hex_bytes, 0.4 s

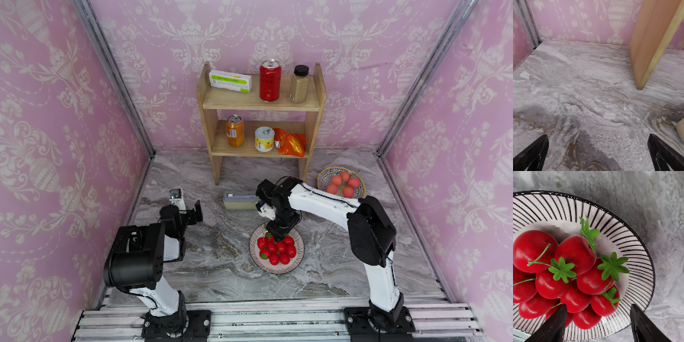R 96 812 401, 4 100 -3, 67 0 75, 60. L -270 804 515, -4 36 93, 100 -5 6, 94. Camera 885, 0 76 65, 100 0 0

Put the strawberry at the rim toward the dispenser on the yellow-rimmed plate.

80A7FB8D38097FC7F96F1800800800800800800000
